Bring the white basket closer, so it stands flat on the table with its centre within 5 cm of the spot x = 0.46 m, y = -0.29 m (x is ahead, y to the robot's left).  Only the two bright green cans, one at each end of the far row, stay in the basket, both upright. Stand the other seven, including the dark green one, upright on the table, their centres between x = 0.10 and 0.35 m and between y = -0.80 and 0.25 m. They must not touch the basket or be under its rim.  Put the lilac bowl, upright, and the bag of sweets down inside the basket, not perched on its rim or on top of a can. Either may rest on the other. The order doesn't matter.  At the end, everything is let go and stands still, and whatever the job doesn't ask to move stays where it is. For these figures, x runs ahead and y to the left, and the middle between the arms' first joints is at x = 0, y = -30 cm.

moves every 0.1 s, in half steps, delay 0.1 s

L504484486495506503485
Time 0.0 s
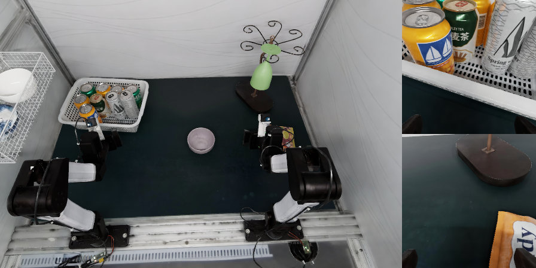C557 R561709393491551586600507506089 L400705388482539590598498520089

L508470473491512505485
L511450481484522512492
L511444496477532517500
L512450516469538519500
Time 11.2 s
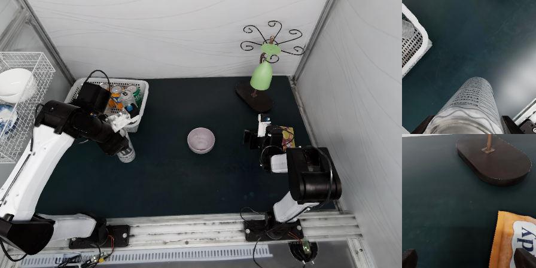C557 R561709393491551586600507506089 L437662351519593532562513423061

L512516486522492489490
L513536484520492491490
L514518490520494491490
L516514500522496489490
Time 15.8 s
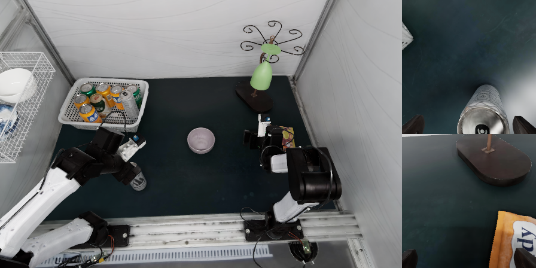C557 R561709393491551586600507506089 L438682347520587545572518433085

L477486569495482493500
L484478578502484490500
L490466592508486489500
L491462598512486488500
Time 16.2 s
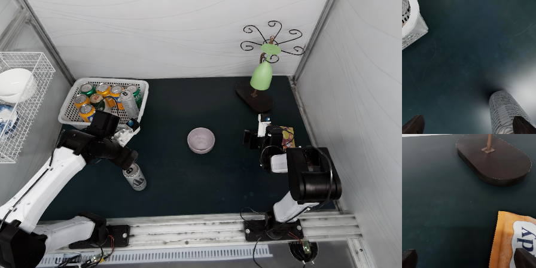C557 R561709393491551586600507506089 L433685358515590541580513441085

L495464572512492490500
L493466572512490490500
L492466578510486489500
L487466595510482489500
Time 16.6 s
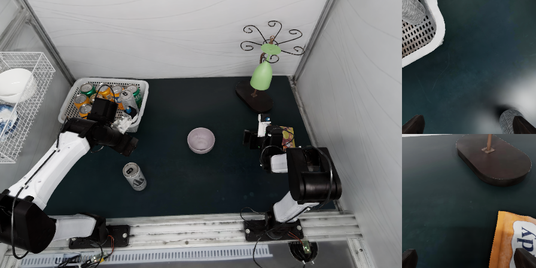C557 R561709393491551586600507506089 L431684369514589542584512447085

L491468573510486489500
L489468573510484489500
L488466577510482489500
L483466595510478489500
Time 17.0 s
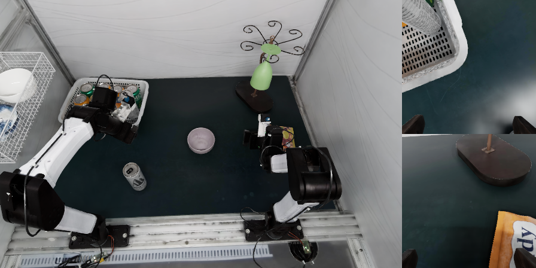C557 R561709393491551586600507506089 L429685379513589544588510454085

L487472573507482491500
L485472571507482491500
L482470574507480491500
L478470592508476489500
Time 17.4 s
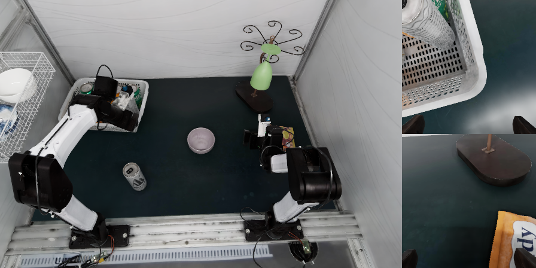C557 R561709393491551586600507506089 L428684390511588546592508462085

L481476568505480493500
L480478566503480492500
L480474566503480492500
L476472575505478493500
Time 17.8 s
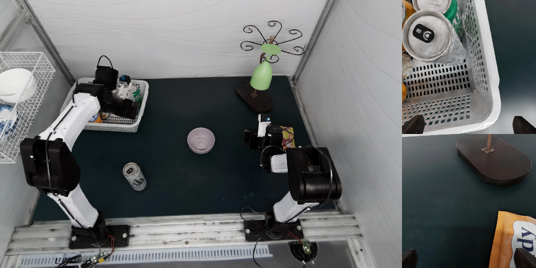C557 R561709393491551586600507506089 L426684402510588547596505471085

L474478563503478494500
L479484545501482496500
L480482535501484496500
L479482529500486498500
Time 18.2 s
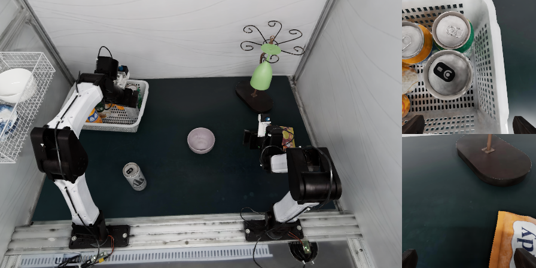C557 R561709393491551586600507506089 L424684413508587549598502479085

L480482525500488498500
L481482521500490498500
L481484517500490500500
L481484517500490500500
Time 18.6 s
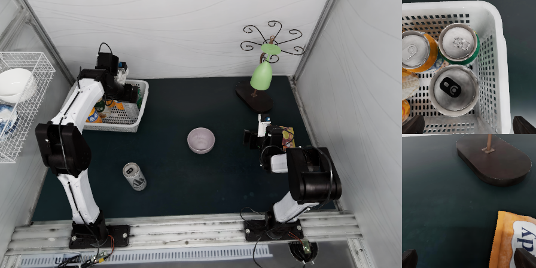C557 R561709393491551586600507506089 L423684417507587549599501484085

L481484517500490500500
L481484515500492500500
L482484509500494500500
L483484505
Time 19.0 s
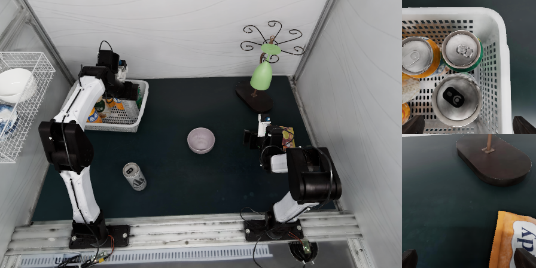C557 R561709393491551586600507506089 L423684419507587549599500486085

L484484501
L486484502
L486484502
L486484502
L486484502
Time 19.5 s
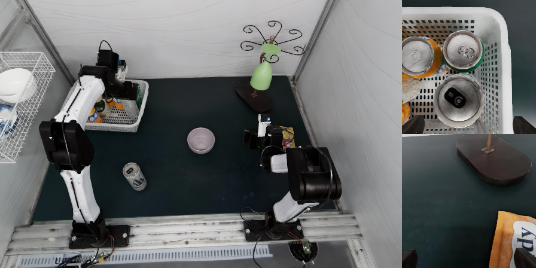C557 R561709393491551586600507506089 L423683419506587549599500487085

L488486502
L491488503
L491488503
L491490503
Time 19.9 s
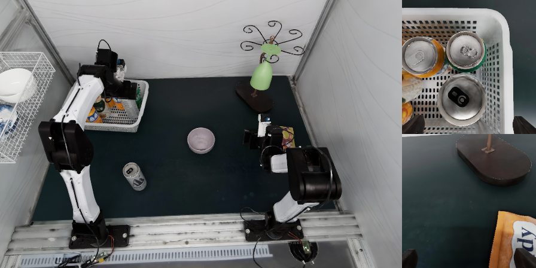C557 R561709393491551586600507506089 L422682420506587550599500487085

L494494501
L494494501
L494494501
L494494501
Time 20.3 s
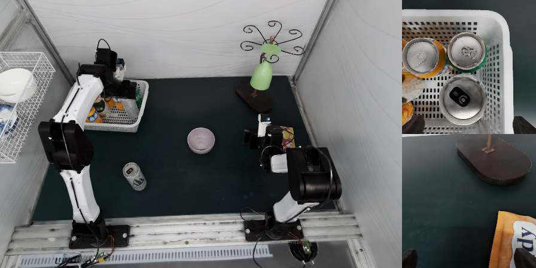C557 R561709393491551586600507506089 L422682419506587549599500487085

L494496501
L494496501
L494496501
L494496501
L494496501
L496496501
L498496502
L500496502
L500496502
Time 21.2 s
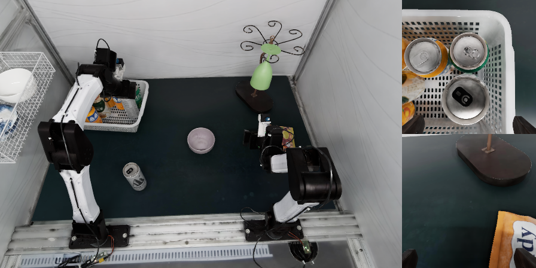C557 R561709393491551586600507506089 L421682420505587549599501488085

hold
hold
hold
hold
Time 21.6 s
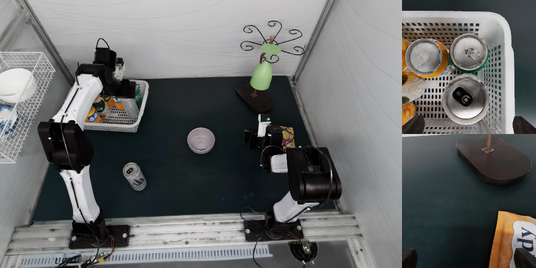C557 R561709393491551586600507506089 L421682420505587550599501488085

L497520508500500500491
L496540514500500500491
L496538514500500500495
L498548514
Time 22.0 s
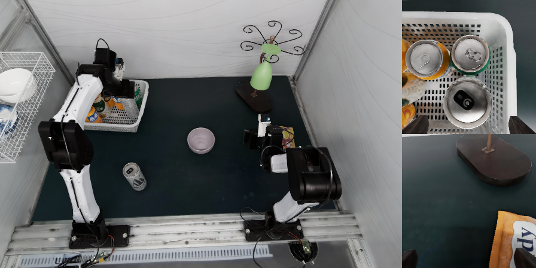C557 R561709393491551586600507506089 L420683421505587550599501489077

L500546516
L501546516
L502536512
L502532510
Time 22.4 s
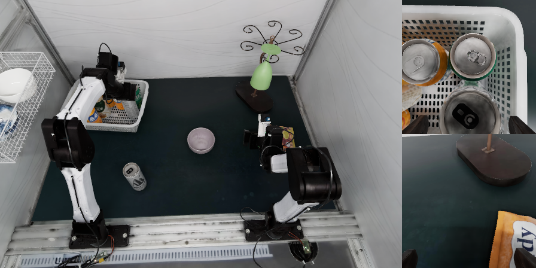C557 R561709393491551586600507506089 L420690423505587549599501489077

L502528510
L500528510
L501532508
L501534506
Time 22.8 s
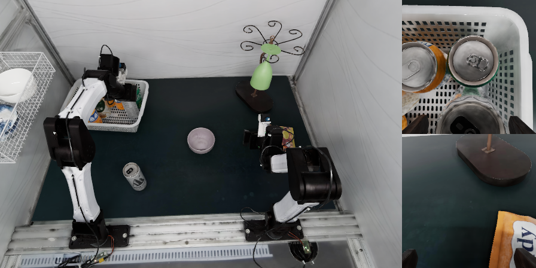C557 R561709393491551586600507506089 L420692424505587550599501489077

L503532507
L503528505
L504522503
L502516500
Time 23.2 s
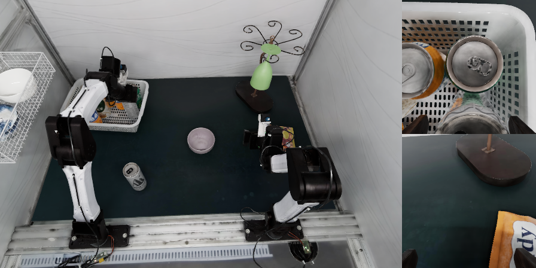C557 R561709393491551586600507506089 L420694425505587550599501489077

L502514498
L502514498
L502514498
L502514498
L502514498
L502514498
L502514498
L502510498
